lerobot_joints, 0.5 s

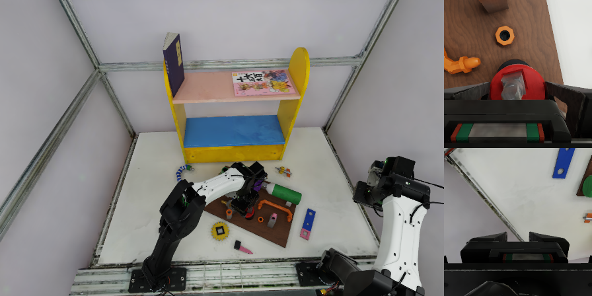R joints -32 61 68 -73 0 -4, 189 -425 220, 36 -23 -91, 48 87 -3, 32. L joints -50 122 97 -63 14 -99, 233 -41 59, -15 -18 -97, -75 67 -1, 59. Camera -118 62 877, 65 -1 -76, -3 -100 -2
{"right_j1.pos": -31.6, "right_j2.pos": 60.6, "right_j3.pos": 68.5, "right_j4.pos": -73.0, "right_j5.pos": 0.3, "right_j6.pos": -4.0, "right_grip.pos": 35, "left_j1.pos": -50.2, "left_j2.pos": 122.0, "left_j3.pos": 96.8, "left_j4.pos": -62.8, "left_j5.pos": 14.0, "left_j6.pos": -98.8, "left_grip.pos": 64}

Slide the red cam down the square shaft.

{"right_j1.pos": -31.6, "right_j2.pos": 60.6, "right_j3.pos": 68.5, "right_j4.pos": -73.0, "right_j5.pos": 0.3, "right_j6.pos": -4.0, "right_grip.pos": 35, "left_j1.pos": -50.2, "left_j2.pos": 122.0, "left_j3.pos": 96.7, "left_j4.pos": -62.6, "left_j5.pos": 14.0, "left_j6.pos": -98.5, "left_grip.pos": 78}
